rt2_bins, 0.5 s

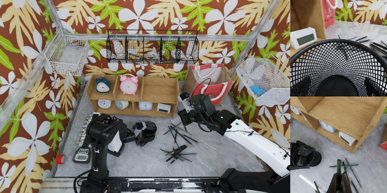R 301 -93 224, 60 39 -70, 50 -87 -5, 7. L 282 66 46, 34 -92 -19, -94 -35 1, 83. Camera -124 97 872, 64 -1 -77, 0 -100 1

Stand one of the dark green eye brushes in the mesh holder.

0 99 173 150 148 85 137 255 128 128 128 128 128 128 44
